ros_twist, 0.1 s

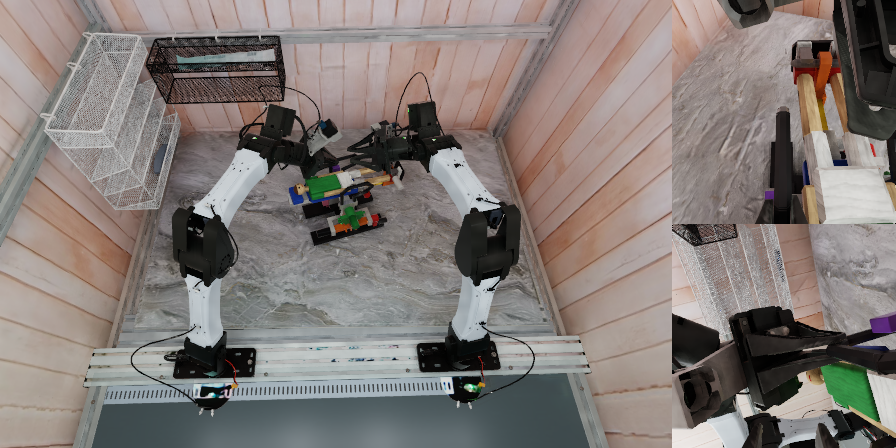R 438 -55 273, 9 96 -25, -24 -22 -95, 30. L 459 -5 222, 22 -80 -55, -96 -27 1, 9. Camera -148 -5 966, 49 0 -87, -2 -100 -1

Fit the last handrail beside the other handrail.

right_twist: {linear: {x: -0.001, y: -0.003, z: 0.005}, angular: {x: 0.00, y: 0.00, z: 0.00}}
right_gripper: {position: 0.030}
left_twist: {linear: {x: -0.010, y: -0.004, z: -0.092}, angular: {x: 0.10, y: 0.22, z: 0.06}}
left_gripper: {position: 0.000}
